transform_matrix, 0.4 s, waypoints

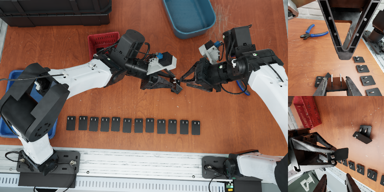R 254 -131 148, 2 69 -72, -18 -71 -68, 31. L 264 -85 114, -16 -91 -38, -98 11 14, 29. Camera 8 4 855, 26 -1 -96, 4 -100 2
right matrix: 0.984 -0.179 0.017 0.254 -0.141 -0.710 0.690 -0.131 -0.111 -0.681 -0.724 0.148; gripper: 0.031
left matrix: 0.083 -0.984 -0.155 0.264 -0.396 0.111 -0.912 -0.085 0.915 0.137 -0.380 0.114; gripper: 0.029

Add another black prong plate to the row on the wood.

right matrix: 0.981 -0.193 -0.011 0.254 -0.127 -0.684 0.718 -0.115 -0.146 -0.704 -0.695 0.148; gripper: 0.030
left matrix: -0.024 -0.962 -0.273 0.256 -0.233 0.271 -0.934 -0.078 0.972 0.041 -0.230 0.108; gripper: 0.023
